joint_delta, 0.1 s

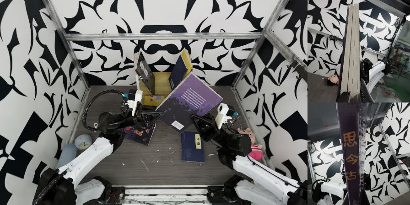R joints 32 56 26 71 -31 48, 194 -83 412, 28 78 55, 94 -10 -34, 9. L joints -28 67 44 58 57 -50, 207 38 415, 1 -95 31, -94 10 34, 9. Camera -120 67 891, 62 -1 -78, -1 -100 0

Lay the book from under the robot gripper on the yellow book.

R500497504502509503491 L501500498501505504491
